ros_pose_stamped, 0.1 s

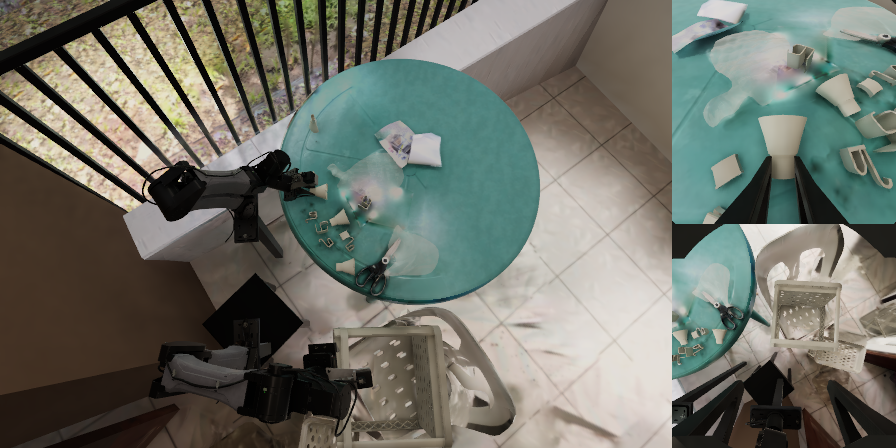R 274 -268 314, 44 3 -90, 3 -100 -2, 92. L 228 286 32, 78 -8 -62, -11 -99 -2, 24. Camera 279 -166 1180, 2 27 -96, 100 -7 0
right_pose: {position: {x: 0.2745, y: -0.2682, z: 0.3140}, orientation: {x: -0.974, y: -0.011, z: -0.228, w: 0.013}}
right_gripper: {position: 0.0920}
left_pose: {position: {x: 0.2281, y: 0.2862, z: 0.0323}, orientation: {x: 0.898, y: -0.052, z: 0.436, w: 0.017}}
left_gripper: {position: 0.0238}

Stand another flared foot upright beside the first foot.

right_pose: {position: {x: 0.2744, y: -0.2682, z: 0.3141}, orientation: {x: -0.973, y: -0.011, z: -0.228, w: 0.013}}
left_pose: {position: {x: 0.2275, y: 0.2864, z: 0.0729}, orientation: {x: 0.925, y: -0.084, z: 0.371, w: 0.009}}
left_gripper: {position: 0.0000}
